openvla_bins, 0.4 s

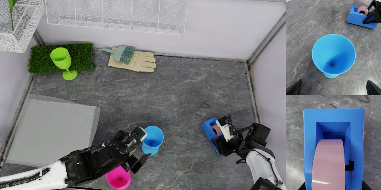R 330 188 888, -27 -6 96, 90 -37 23, 59. L -14 181 731, 62 -13 77, 63 67 -39, 91. Camera 913, 2 -47 -88

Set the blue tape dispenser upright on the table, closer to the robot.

128 129 130 126 127 129 127 134 131 126 127 129 131 255
